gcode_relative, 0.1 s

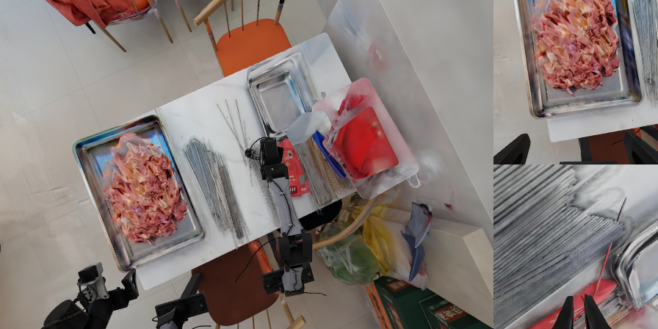R 521 -323 35, 31 -29 -91, 84 -37 40, 12. L 275 271 314, 44 -1 -90, -1 -100 1, 92. Camera 454 -176 1031, 5 -2 -100, -27 -96 0

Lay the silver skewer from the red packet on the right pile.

T1 G91 G1 X-3.0 Y-0.4 Z5.3 A0.9 B-0.7 C-0.3 S13.0
